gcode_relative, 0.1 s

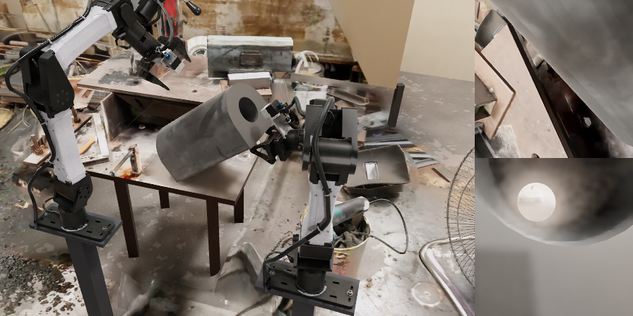R 300 -104 170, 25 91 -33, 97 -22 12, 83. L 336 152 314, 38 -50 -78, -70 40 -60, 92. Camera -707 -382 845, 77 27 -57, 33 -95 0

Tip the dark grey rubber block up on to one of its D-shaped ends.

T1 G91 G1 X0.3 Y1.9 Z2.2 A-0.4 B0.1 C0.1 S82.2
